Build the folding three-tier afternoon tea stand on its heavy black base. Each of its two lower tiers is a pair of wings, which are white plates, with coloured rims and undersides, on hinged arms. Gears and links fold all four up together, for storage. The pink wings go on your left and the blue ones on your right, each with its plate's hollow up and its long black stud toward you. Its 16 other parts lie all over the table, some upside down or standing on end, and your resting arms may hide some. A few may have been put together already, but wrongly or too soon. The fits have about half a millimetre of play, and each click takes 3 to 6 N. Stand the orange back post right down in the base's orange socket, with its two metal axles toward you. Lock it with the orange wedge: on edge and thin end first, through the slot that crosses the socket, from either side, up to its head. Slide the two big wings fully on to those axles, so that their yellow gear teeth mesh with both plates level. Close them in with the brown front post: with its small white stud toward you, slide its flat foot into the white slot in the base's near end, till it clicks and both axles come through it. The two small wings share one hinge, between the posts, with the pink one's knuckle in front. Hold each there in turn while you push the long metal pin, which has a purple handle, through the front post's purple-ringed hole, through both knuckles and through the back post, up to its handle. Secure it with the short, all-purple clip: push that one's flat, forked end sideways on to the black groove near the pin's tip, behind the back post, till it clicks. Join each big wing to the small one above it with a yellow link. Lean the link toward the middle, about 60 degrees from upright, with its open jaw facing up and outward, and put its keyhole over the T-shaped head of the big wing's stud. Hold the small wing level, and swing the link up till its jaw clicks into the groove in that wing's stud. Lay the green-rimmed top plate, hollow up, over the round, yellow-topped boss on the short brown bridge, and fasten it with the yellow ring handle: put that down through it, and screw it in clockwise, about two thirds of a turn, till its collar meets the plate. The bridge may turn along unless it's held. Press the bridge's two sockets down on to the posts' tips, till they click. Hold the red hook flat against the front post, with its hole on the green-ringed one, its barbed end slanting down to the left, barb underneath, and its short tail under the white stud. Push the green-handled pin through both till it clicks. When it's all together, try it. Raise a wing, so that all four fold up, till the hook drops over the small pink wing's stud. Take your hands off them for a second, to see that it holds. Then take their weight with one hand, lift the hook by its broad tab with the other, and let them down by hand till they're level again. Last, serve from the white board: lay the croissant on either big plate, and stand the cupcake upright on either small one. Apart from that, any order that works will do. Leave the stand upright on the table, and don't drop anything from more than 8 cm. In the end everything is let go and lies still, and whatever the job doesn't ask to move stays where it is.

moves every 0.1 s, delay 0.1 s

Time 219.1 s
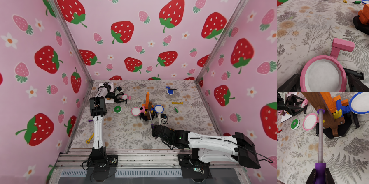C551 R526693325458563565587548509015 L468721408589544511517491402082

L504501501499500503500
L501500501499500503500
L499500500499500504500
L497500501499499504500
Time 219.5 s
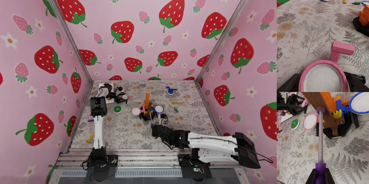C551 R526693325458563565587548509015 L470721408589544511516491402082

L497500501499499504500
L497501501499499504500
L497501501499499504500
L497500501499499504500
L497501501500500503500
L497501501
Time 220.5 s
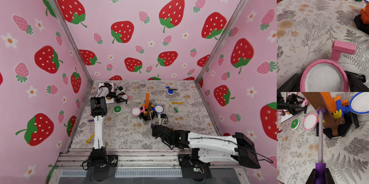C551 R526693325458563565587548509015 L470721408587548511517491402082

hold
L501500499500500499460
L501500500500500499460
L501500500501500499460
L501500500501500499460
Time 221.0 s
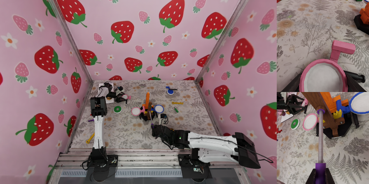C551 R526693325458563565587548509015 L470721408587548511517491402069

L501500500501500499460
hold
hold
hold
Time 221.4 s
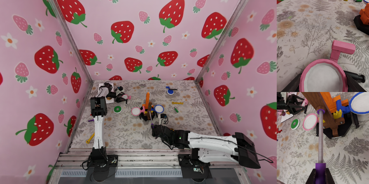C551 R526693325458563565587548509015 L470721408588547511517491402069

hold
hold
hold
L499490499
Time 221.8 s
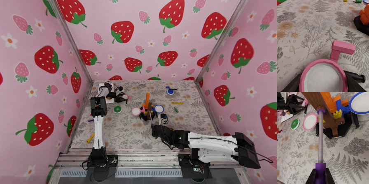C551 R526693325458563565587548509015 L470721408588546511517492402069

L500478498
L507467482499498501490
L515456467500496500490
L520451463502495499490
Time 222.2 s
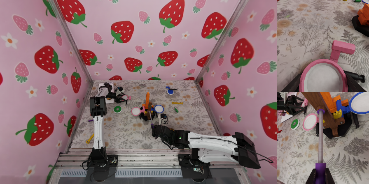C551 R526693325458563565587549509015 L470720403587548510518487403069

L524449475508495499490
L523458483509495499490
L515474491507496499490
L516478490505495499490
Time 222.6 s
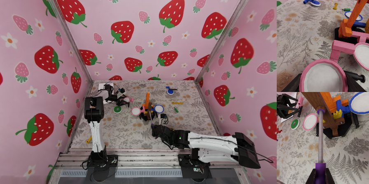C551 R526693325458563565587549509015 L477708389587548513522488403069

L519478488505494499490
L525474479504494499490
L521472490506496498490
L522472494507495498490
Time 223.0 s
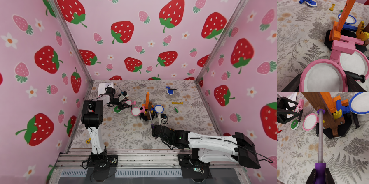C551 R526693325458563565587549509015 L483705380585549516526487404069

L524476492506494498490
L527480483504493498490
L525478490505495498490
L523478498507495498490
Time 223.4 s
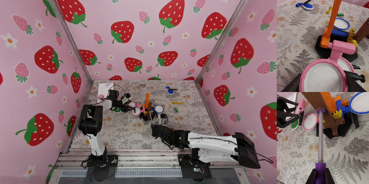C551 R526693325458563565587549509015 L490702372585550520529487405069

L519481503506495498490
L518485500505495498490
L518485500505496498490
L516484502506496498490
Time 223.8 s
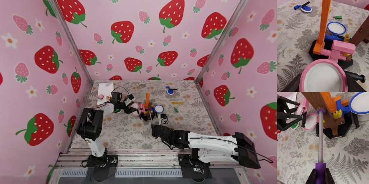C551 R526693325458563565587549509015 L496700369584550523533488406069

L511483506506497498490
L509485507506498497490
L509487507506498497490
L511488506505499498490
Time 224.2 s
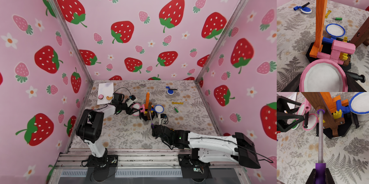C551 R526693325458563565587549509015 L499700368583550525535489407069

L513488505505500498490
L513487506506500497490
L510487507506500497490
L507488507506499497490
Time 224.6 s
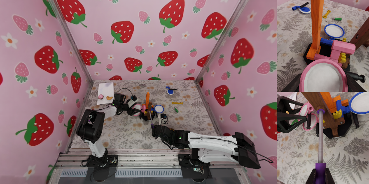C551 R526693325458563565587549509015 L501700367583550525535489407069

L505488508505499498490
L505488507505500498490
L505487507505500498490
L505487507505500498490
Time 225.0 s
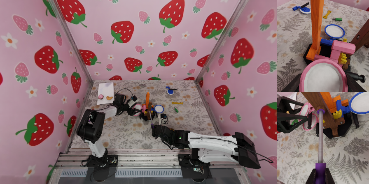C551 R526693325458563565587549509015 L502701367583549526536489407069

L504488507505500498490
L503489506504500498490
L502490505503500499490
L502492504
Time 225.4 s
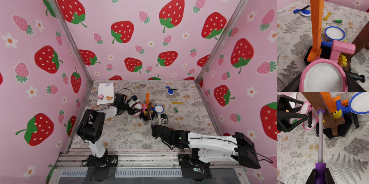C551 R526693325458563565587548509015 L503699368583548527536491407070

L501494503
L500498501
hold
hold
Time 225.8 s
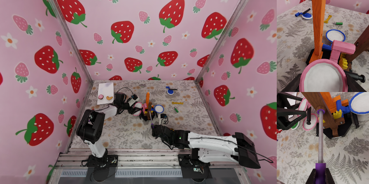C551 R526693325458563565587548509015 L503697369584547528536492407070

hold
L504502498500501500490
L507504497499502500490
L510505496
L510506497499502501490
L508507499
L507508500
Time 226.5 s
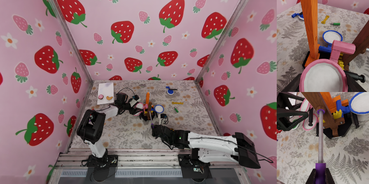C551 R526693325458563565587548509015 L506697367585547526533493406070

L507510500498501501490
L506511500497501501490
L506511500
L506513500497500501490
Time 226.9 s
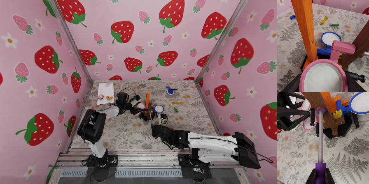C551 R526693325458563565587548509015 L508696367585546525532494405070

L504513499497500501490
L502513500497499501490
L501512500497499501490
L501512500
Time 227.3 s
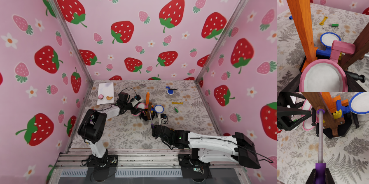C551 R526693325458563565587548509015 L509697367585547525532493405070

L500512500
L500512500
L500511500
L500508499
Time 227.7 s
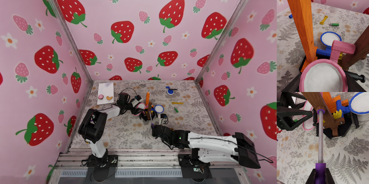C551 R526693325458563565587548509015 L509698367584547525532492406070

L500505499
L500502499
L499502498
L499503498
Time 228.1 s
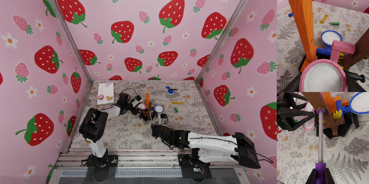C551 R526693325458563565587548509015 L509699367584548525533492406070

L499502498
L499502498
L499502498
L499502499
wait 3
R500501502
R500501504
R499501505
R499501506
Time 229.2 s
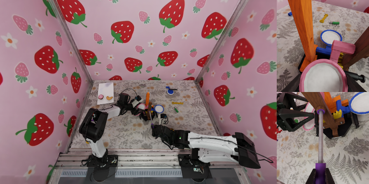C551 R526693325458563565587548509015 L509700367584548525533491406070

R498501507
R498501507501500500490
R498501506
R499501505
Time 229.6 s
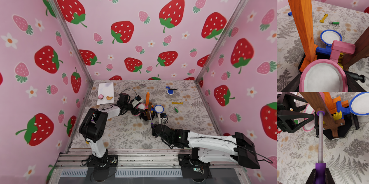C551 R526693326458563565587548509015 L509700367584548525533491406070

R499501504
R499501503
R499501503
R499501503
R499501503
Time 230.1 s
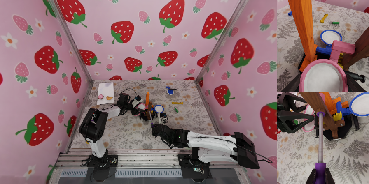C551 R526693327458563566587548509015 L509700367584548525533491406070

hold
hold
hold
hold
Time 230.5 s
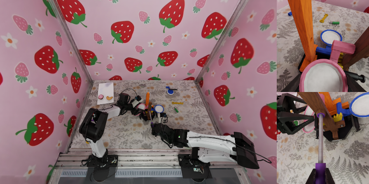C551 R526693328458563566587548509015 L509700367584548525533491406070

hold
R499500502
R499500505
R499500507
R499500507
R499500507
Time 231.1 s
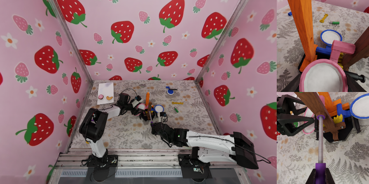C551 R526693329458562566587549509015 L509700367584548525533491406070

R499500508
R499499508
R499499508
R499499506
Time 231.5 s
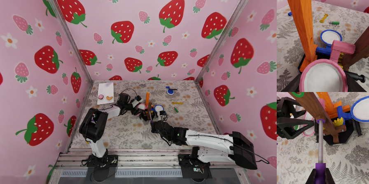C551 R525693332458562566587549510015 L509700367584548525533491406070

R499499503
hold
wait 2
L500502500500500496490
L501504500501500493490
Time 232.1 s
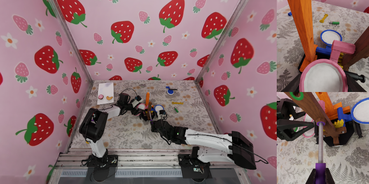C551 R525693333458562566587549510015 L509700367584548525533491406070

L502505500502500489490
L503505500501500487490
L502504500501500490490
L501502500500500494490
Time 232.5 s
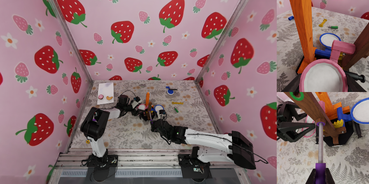C551 R525693333458563566587548509015 L510701367589539526532490406070

hold
hold
hold
hold
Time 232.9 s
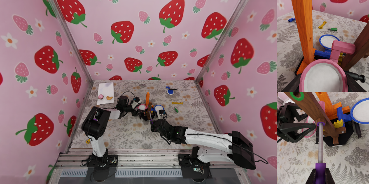C551 R525693333458563566587548509015 L510701367590536526531489406070

hold
hold
hold
hold
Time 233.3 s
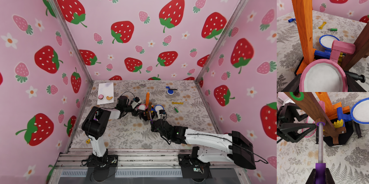C551 R525693333458563566587548509015 L510701367590535526531489406070

R500500500500500500516 L500500500500500500514
R500500500500500500516 L500500500500500500514
R500500500500500500514 L500500500500500500513
R498498500
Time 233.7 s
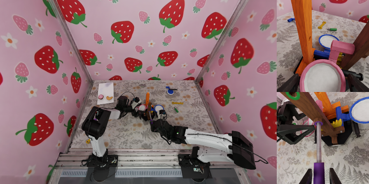C551 R526694333459564565588547509029 L510702366590535525531488406082

R497497501
R497497501
R497497501
R497497501
R498496499 L498498501
R498495497 L497498501
R499494496 L496497500
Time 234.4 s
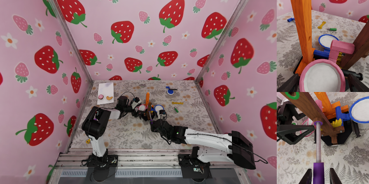C551 R526694333459564565588547509029 L510702366590535525531488406082

R501493496 L495497499
R502492495 L495496498
R504491495 L494495496
R505491495 L495494496
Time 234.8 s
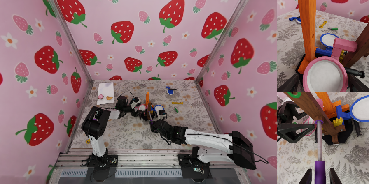C551 R525693332459564565587548509029 L509702367590536526532487406082

R505491495 L495492495
R505492495 L495489496
R505492495 L495488496503502500500
R506492496 L495488496503502500500
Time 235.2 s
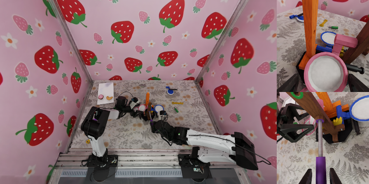C551 R526692330458563565587548509029 L507703366589537526533486407082

R506491495 L495489495503502500500
R507489495 L495489495503501500500
R507488495 L495488495503501500500
R513485502502499496500 L493488494
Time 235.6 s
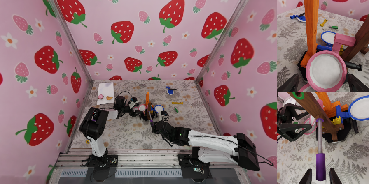C551 R527691329458563565587549509029 L505702366589537526533486406082

R518483508503497492500 L491487494503502500500
R524484519505493486500 L485486492501500502500
R527487527505489482500 L481484491499498504500
R521493522504488483500 L483485490499497504500
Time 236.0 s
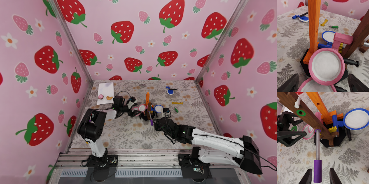C551 R532686334462563567590543510029 L502700365589538527534487407082

R519498521504485481500 L477486488497494507500
R518501522504483480500 L471488487494490510500
R515502521503484482500 L471490488493489511500
R516503524504484482494 L469490488492488513500
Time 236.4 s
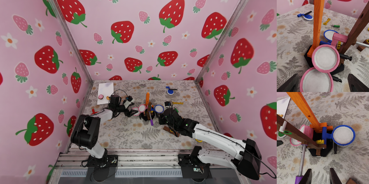C551 R540684344468566568594528518029 L495694363585543531540486410082

R515504525504482481494 L467493487490487514500
R512503522504483483500 L469493490491488513500
R513503526505483483500 L467487491493488514500
R512502527505482483500 L466485491493487514500
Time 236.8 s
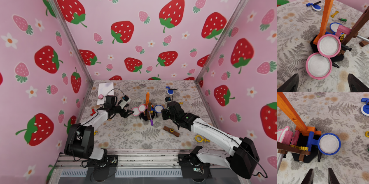C551 R548687353474570566596510527024 L486692359576554536552483417082

R510501526505484486500 L469486491494488513500
R512501529506484485500 L467485490493488514500
R512501531507483484500 L465485489492487515500
R510500529507485486500 L467486489493488514500
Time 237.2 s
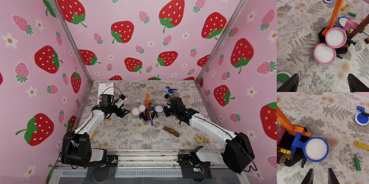C551 R554689362478573565593494537024 L477688357565565541564483425082

R512501531507484485500 L466485487493488514500
R513501533508483485500 L464485485492487514500
R511500531507485486500 L467486487493488513500
R512501532507485485500 L465484486493488514500
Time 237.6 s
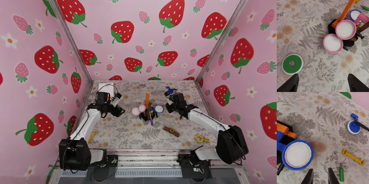C551 R561692371483574566586479546024 L468684355552574543574486435082

R512501534507484485500 L464484484492487515500
R511500531507485487500 L466484486492488513500
R515502533507485485500 L465483484492487514500
R514502534507484484500 L463483482491486514500
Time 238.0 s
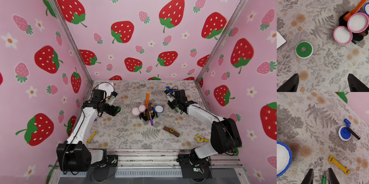C551 R567695381488573567577464553024 L459680353538582542583491444082

R511501532507485486500 L467485483492487513500
R513503533507486485500 L476489486494491510500
R514504534507485484500 L486495489496495507500
R512503532506486486500 L492496492498497504500
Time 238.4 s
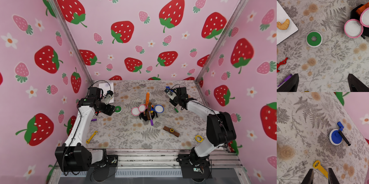C551 R573697391492572569564451559024 L451676350526588540588495453082

R514504533507486485500 L494495495499498503500
R514505534507485484500 L495494496500498503500
R512505532506486486500 L495494497500498503500
R514508534506486485500 L496494498
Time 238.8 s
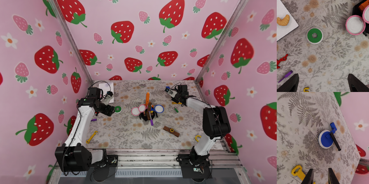C551 R580701401496570571549439563024 L450677349523589538589496454082

R515509534506485485500 L498494499
R513509532506486486500 L499496499
R514512532506486485500 L500497499
R512513531506486485500
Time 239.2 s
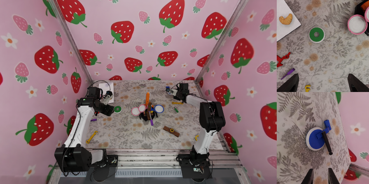C551 R587705410499568573533431564024 L449676349521590539590498456082

R510513531506487486500
R507510524505489490500
R505508519504490492500
R503507516504491493500
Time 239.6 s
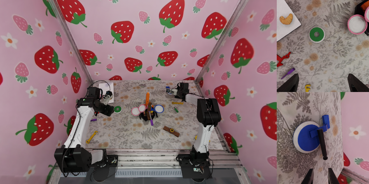C551 R591710418501565576518425564024 L449675348521590539590498456082

R502507516504492494500
R502508513503493495500
R501508511502493496500
R500506510502494497500
